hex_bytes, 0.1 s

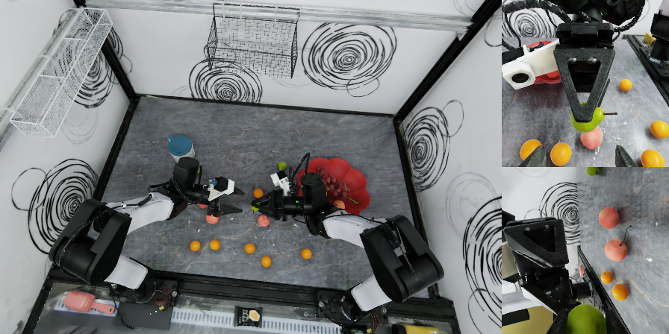R 34 773 287, -96 28 10, 27 96 -6, 26. L -23 759 293, 96 26 -8, -8 0 -100, 54. Camera 896, 2 88 48, 100 -2 0

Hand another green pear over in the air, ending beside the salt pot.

7FB8017FD800800800DA780080080080080080064F
